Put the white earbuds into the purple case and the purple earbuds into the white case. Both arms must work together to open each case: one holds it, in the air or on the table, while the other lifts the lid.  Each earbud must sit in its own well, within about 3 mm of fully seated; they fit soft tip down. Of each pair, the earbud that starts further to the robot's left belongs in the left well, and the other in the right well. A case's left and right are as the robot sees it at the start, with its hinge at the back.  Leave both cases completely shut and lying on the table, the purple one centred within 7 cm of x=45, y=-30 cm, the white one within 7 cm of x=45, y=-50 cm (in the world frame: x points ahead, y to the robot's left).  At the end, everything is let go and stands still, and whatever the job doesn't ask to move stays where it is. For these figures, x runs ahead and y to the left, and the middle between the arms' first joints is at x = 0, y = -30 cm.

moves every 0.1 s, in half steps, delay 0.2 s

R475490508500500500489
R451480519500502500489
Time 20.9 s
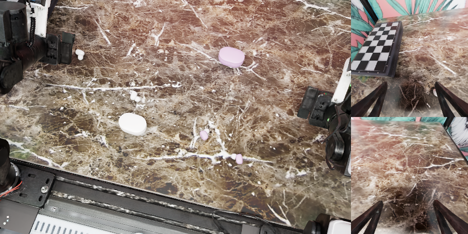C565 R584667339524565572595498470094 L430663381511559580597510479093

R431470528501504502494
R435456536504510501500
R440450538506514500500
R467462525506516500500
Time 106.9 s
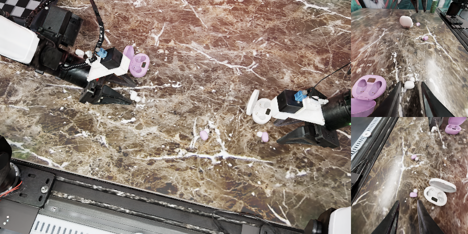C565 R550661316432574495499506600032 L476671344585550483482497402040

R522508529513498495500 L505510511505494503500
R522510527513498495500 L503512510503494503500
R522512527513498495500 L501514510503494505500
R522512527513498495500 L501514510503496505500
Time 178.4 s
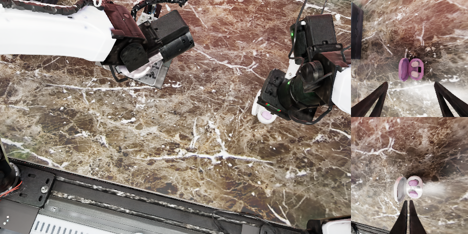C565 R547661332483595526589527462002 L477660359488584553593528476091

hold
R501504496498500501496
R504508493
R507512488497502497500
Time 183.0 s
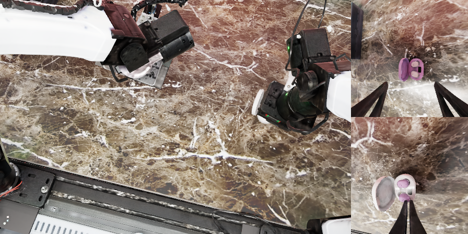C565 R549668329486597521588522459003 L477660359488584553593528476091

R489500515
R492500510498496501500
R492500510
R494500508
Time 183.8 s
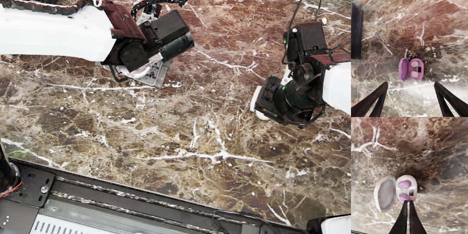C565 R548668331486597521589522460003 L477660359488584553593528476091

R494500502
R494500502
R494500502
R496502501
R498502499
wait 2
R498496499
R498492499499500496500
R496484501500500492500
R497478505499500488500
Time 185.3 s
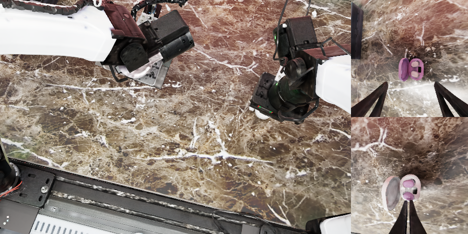C565 R546666333491597520591517462003 L477660359488584553593528476091

R505486503500504494500
R505488503
R505488503
R505488503
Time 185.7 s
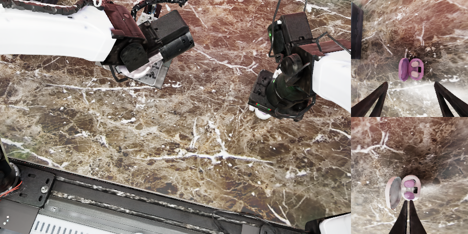C565 R546666333494598520591514461003 L477660359488584553593528476091

R503488503
R503488503
R503488505
R503488505
R503488503
R503488503
R503488505
R503488505
R503488503
R503488503
R503488503
R503488505
R503488505
R502488506
R501488504
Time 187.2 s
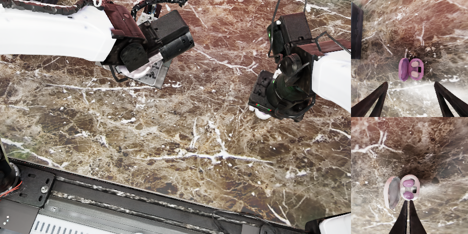C565 R547666333494598519591513460003 L477660359488584553593528476091

R503490503
R501490504
R501490504
R501490504
R501490504
R501490504
R501490504
R501492502
R501494502
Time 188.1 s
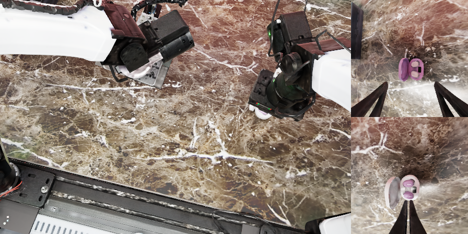C565 R547665333495598519591513460003 L477660359488584553593528476091

R500494500
R501494502
R499500504
R498504507498500501500
R498504507
R500508506
R501512502496500499500
R500514500
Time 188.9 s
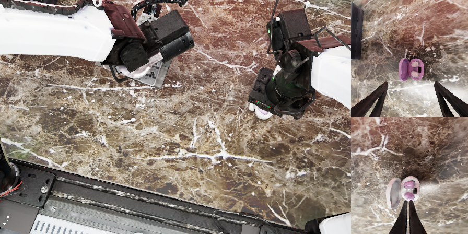C565 R547665334495598519591512460003 L477660359488584553593528476091

R501514502494500500500
R499512502
R499510502
R500510500496500499500
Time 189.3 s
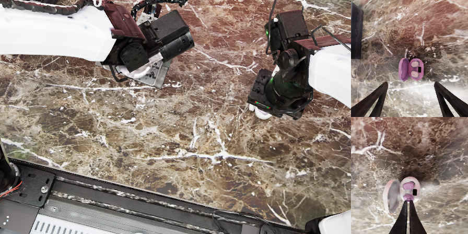C565 R547667334495599516591511459003 L477660359488584553593528476091

R501510502
R499508502
R500506500
R499504498
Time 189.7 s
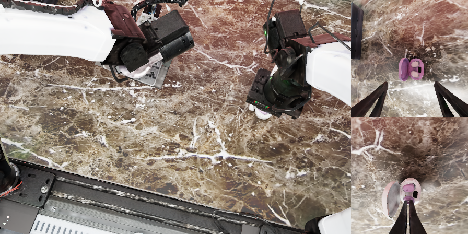C565 R547668334496599515591510459003 L477660359488584553593528476091

R499504498
R499504498
R499504498
R501504498
R501504498
R501504498
R501504498
R501504498
R500504500
R500504500
R500504500
R501504498
R501504498
R501504498
R501504498
hold
R501504498
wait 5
R501492498502498501500
R501482498
R503466495509496502500
R503450495513494503500
R499434498519496518528
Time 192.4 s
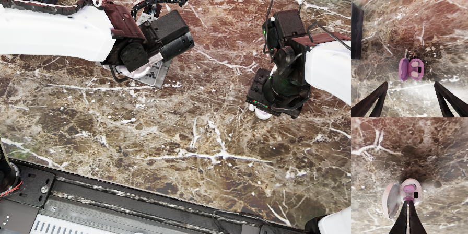C565 R546668334496599515591510459003 L477660359488584553593528476091

R494430502521496532528
R494450500514496529540
R488470495507494521540
R483484492504492514540
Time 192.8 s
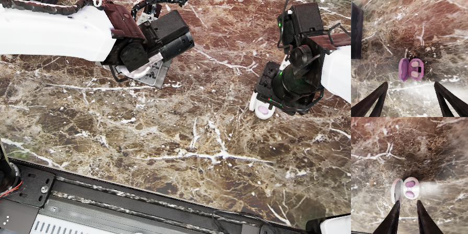C565 R548659335488596525589521460042 L477660359488584553593528476091

R488486493503494510530
R492486494504496507516
R493486496503496505505
R495486495503496505500
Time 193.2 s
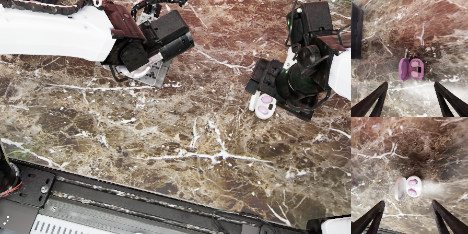C565 R547659335484596524589524461091 L477660359488584553593528476091

R495484497505496505500
R495484497505496505500
R495490497505496505500
R495496497505496505500
R496500499505496505500
R495500503507496504500
R494498508507498504500
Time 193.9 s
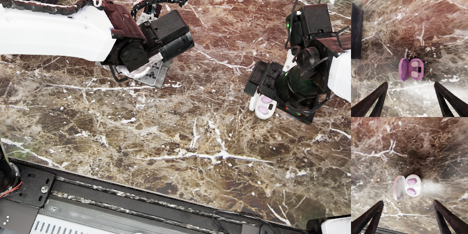C565 R547661334485596522589523461091 L477660359488584553593528476091

R494498508507498504500
R494494508507498504500
R493494506505498505500
R495492505505498505500
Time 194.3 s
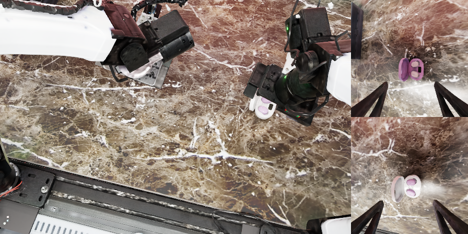C565 R547662334484596524589524461091 L477660359488584553593528476091

R495492503505498505500
R495492503505498505500
R495492503505498505500
R495492505505498505500
R493490506505498505500
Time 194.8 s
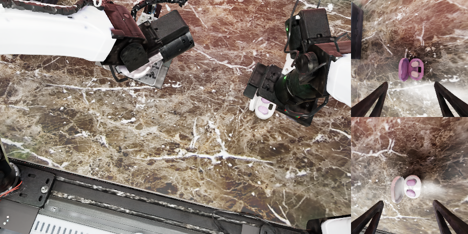C565 R547662334484596524589524461091 L477660359488584553593528476091

R495490503505498505500
R495490503505498505500
R495490503505498505500
R495490503505498505500
R495490505505498505500
R495490505505498505500
R497490505505498503500
R497490503
R497490503
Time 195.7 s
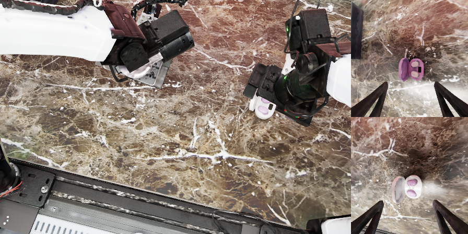C565 R546662334483596524589525461091 L477660359488584553593528476091

R497490503
R497490503
R497490503
R497490503
R497490503
R499492502
R499496502
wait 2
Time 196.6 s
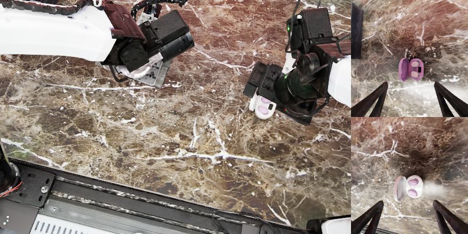C565 R546661334482595526589526463091 L477660359488584553593528476091

hold
R503510510 L502508508
R505520517501500502500 L504514515500502500500
R506532521 L506524530501504502500
R506544521499502502500 L510532537501506502500
R504540514 L511532534501508502500
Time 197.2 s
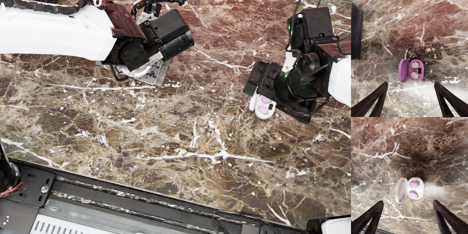C565 R546662336482595527589528463091 L477661360488584553593529477091

R503532510 L513530528501508502500
R502520508 L513522517502508499500
R502514506 L511520510500508500500
R501512502499502502500 L507512504
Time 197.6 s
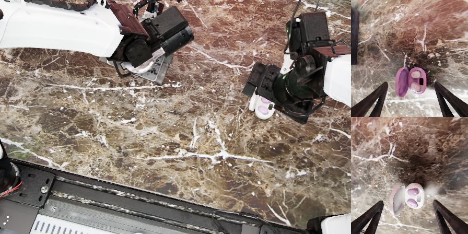C565 R547666338481594527588528463091 L478666365487583554592530475091

R498510501497502505500 L502512501
R498506501498502509492 L498510499
R498504501501502510492 L495508497499502504500
R500502500502502514487 L493506498500502508493
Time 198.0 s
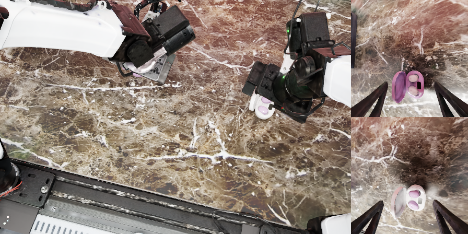C565 R546666338479594528588530463088 L479666366489583555592530474091

R499500498504500515491 L491506498501502512493
R500496500507500521486 L491506498503502518486
R498494501510498524491 L494502500506500521490
R501496502513498526487 L499496502508500525485
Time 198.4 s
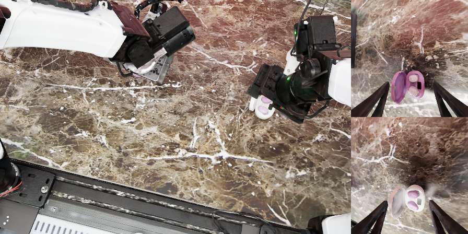C565 R547667338474592529585537462071 L478667365486583554591532473081

R501496502513498526492 L504492501511502526490
R502498501513496526487 L506492498511500528486
R501498502515496527491 L503494497512500530491
R502498501515496525488 L503496495512498532487
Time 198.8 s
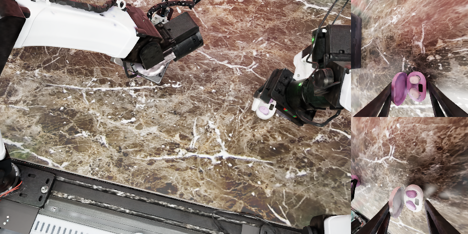C565 R549667337463587534579548462055 L479668366478580556587542473063

R500498500514496523492 L500498494512498532491
R500500500512494522487 L500498494512498530487
R500504500511494518491 L498498494511498528491
R500510500507494513489 L498500494510498524487
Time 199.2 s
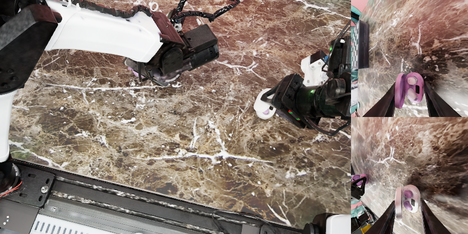C565 R550668337454580539573559465039 L482668366469574559580554475048

R498518499504494509494 L498502494508500523491
R496518499502496506500 L498506492506500517489
R496514499500498506500 L496506493505500513493
R498500494496498501512 L497502495504500509495
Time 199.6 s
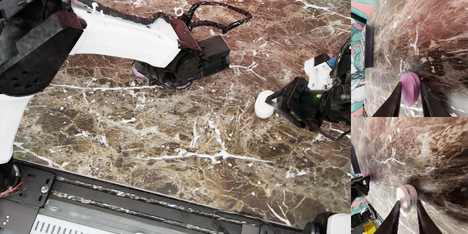C565 R551668337450576542571563469029 L483670366463570561576561477033

R500486494494498500512 L497504495504500507500
R498462494492498494522 L497490495502500506510
R500436500493500487516 L498478494501500504511
R502440506490500476514 L497458495499500498523
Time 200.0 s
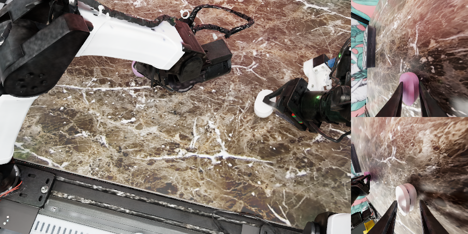C565 R551668336450577539571563468048 L483670366462568562575562478033

R499464498484500469507 L497442495498500492517
R501494487476504473500 L497438495497500490509
R506508484473506468500 L496444493492500477507
R507506488473508461500 L497458488486500469507
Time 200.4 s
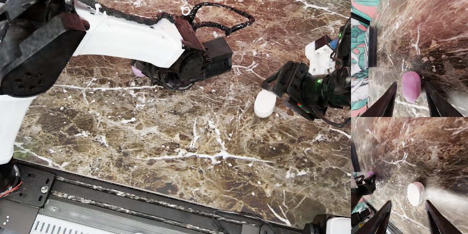C565 R549659338458583538579554470062 L484665365463569562576561478055

R503504495476508455500 L490476486482500461500
R503510495473510451500 L488488485480500456500
R508516492472512447500 L491498482481502451500
R510516491474512447500 L497500482483502449500
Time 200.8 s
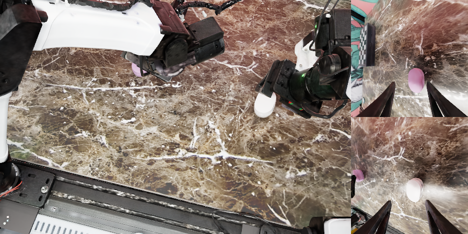C565 R547659337474592529588536468062 L481661364474578557585547476061

R516510492481512459500 L509498487487504460500
R519506493485512467500 L513496488490504463500
R519504495488512470500 L513498488492506463500
R516504498489510472500 L502500485493504465500
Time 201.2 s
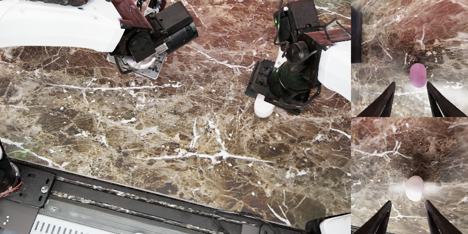C565 R546661336491597521592516465062 L479661362489585551593527474061

R510502499490508476500 L503492489494504462500
R512502499490508478500 L511488493496504462500
R512500499494508483500 L513490495497506466500
R512500499495508487500 L515490496499506471500
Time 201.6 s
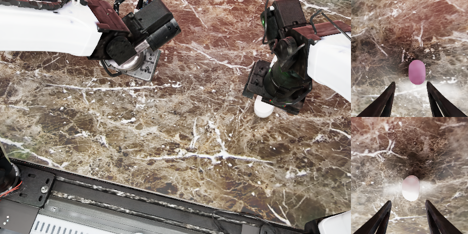C565 R546661336501598517593506463062 L477662360501588548596513474061

R512500499495508489500 L518490497501506479500
R510500499496506491500 L516490498500506485500
R508500500496506491500 L514488498501504489500
R506498500496504493500 L510488499502504491500
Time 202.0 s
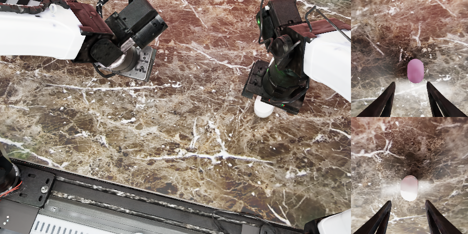C565 R547661335503599517592503462062 L477663360509588546596504473061

R507498502496504493500 L508488500502504491500
R507498502498504492500 L508488500502504491500
R507498502498504492500 L506488500502504491500
R507500502498504492500 L506490498502502493500
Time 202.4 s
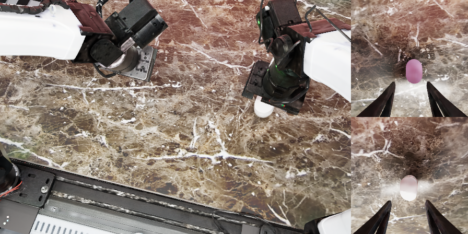C565 R547661335503599516592503462062 L478663360510588546596504473061

R507500502498504492500 L506490498502502493500
R507500502498504492500 L506490498502502493500
R507500502498504492500 L506490498502502493500
R507500502496504493500 L506490498502502493500
R505500503497504495500 L506490498502502493500
R504500501497504495500 L506490498502502493500
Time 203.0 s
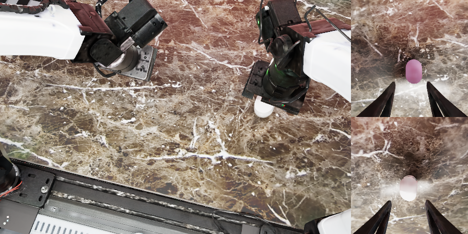C565 R547661335505599516592502462062 L478662360510588546596503473061

R503500497 L506492498
L504496499
hold
hold
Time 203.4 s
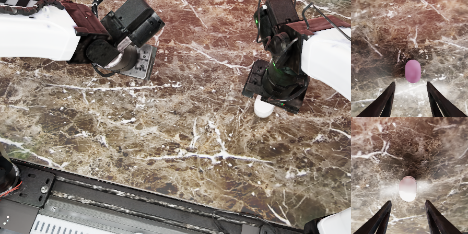C565 R547661335506599516592501461062 L478661360513587547596501473061

hold
hold
hold
hold
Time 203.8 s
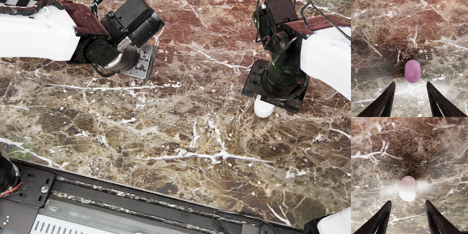C565 R547661335507599515592500460062 L478661360513587547596501473061

hold
hold
hold
R502500506501500502460
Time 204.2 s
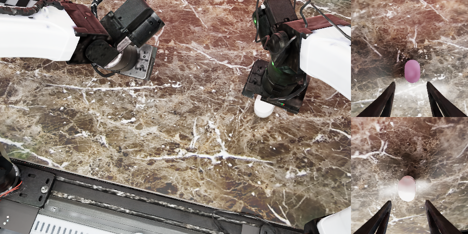C565 R547661335507599514592499460062 L478661360513587547596500472061

R504502509500502500460
R505504511500502500463
R507506511498502501483
R507508513498504501494
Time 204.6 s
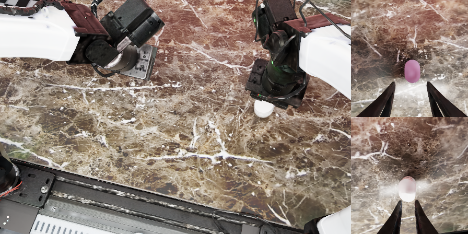C565 R547661336507599514592499460012 L478661360513587547596501472061

R507506513
R509506512
R509506510
R509508510498504501500
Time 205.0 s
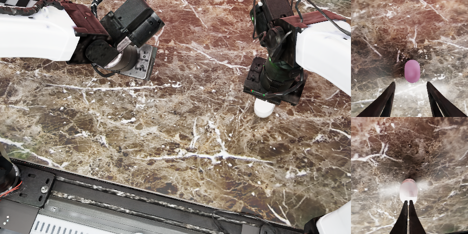C565 R547663337508599513591498459001 L478661360513587547596501472061

R506512509498502501500
R506512507496502501500
R505512505
R505512505498502501500
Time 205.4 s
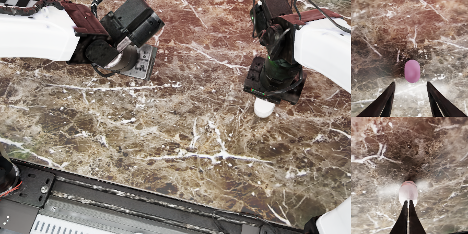C565 R548664338509599511591497459001 L478661360513587547596501472061

R505510505498502501500
R505510505
R505508505498502501500
R507510504
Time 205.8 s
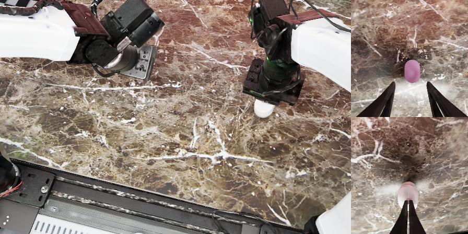C565 R548666338509599509591495459001 L478661360513587547596501472061

R507512502496502501500
R508514500
R508514500
R508514498
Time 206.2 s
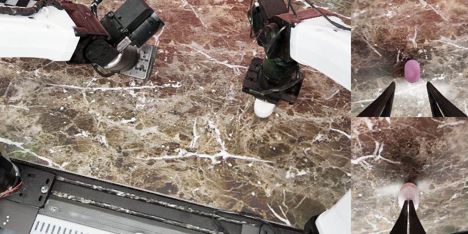C565 R548666338509599508591495459002 L478661360513587547596501472061

R508514498
R508514498
R508514498
R508514498
R508514498
R506514498
R506514498
R507516496
R507518496
R507520496
R509524496
R509526496
R509528496
R509530494
R509532494
R509532494
R509532494
R509532494
R509532494
R509532494
R509532494
R509532494
R509532494
R509532494
R509532494
R509532494
R508532492
R509522494496502499506 L503510505
R507514494496500499506 L507520513
R507502494 L511530518
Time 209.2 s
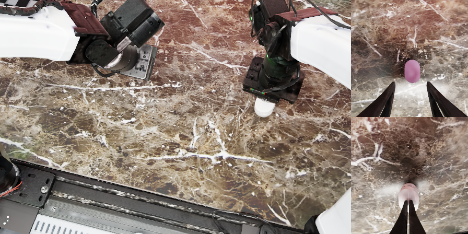C565 R548666339509599508591496458003 L478661360513587547596500472061

R507492494 L510542522
R505486495 L507546521
R505484497 L506538517
R505482497 L505532513
